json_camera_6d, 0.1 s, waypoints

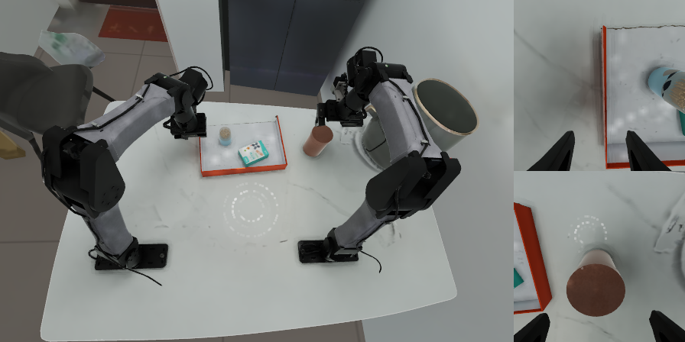R 245 -159 693, -11 18 98, 99 1 11, 92. L -211 -121 709, -7 25 97, 99 -8 9, 51. Camera 732, 10 -38 -92
{"right": {"position": [0.245, -0.159, 0.693], "rotation": [-0.007, -0.983, 0.181, 0.994, 0.013, 0.107], "gripper": 0.092}, "left": {"position": [-0.211, -0.121, 0.709], "rotation": [-0.097, -0.966, 0.241, 0.993, -0.077, 0.090], "gripper": 0.051}}

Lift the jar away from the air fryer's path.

{"right": {"position": [0.245, -0.158, 0.692], "rotation": [-0.004, -0.982, 0.188, 0.994, 0.016, 0.105], "gripper": 0.092}, "left": {"position": [-0.203, -0.125, 0.708], "rotation": [-0.115, -0.967, 0.228, 0.992, -0.102, 0.071], "gripper": 0.050}}
